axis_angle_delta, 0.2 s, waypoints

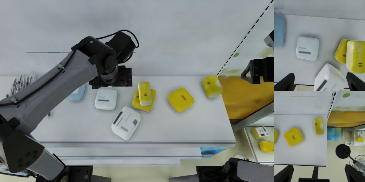R 275 -350 297, 43 3 -90, 2 -100 -2, 92. L 315 120 190, 31 3 -95, 8 -100 0, 92. Camera -17 31 715, 49 0 -87, 0 -100 0

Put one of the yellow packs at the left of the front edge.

left position: 0.3 -3.3 -1.2; rotation: 0.28 0.71 0.64 1.9
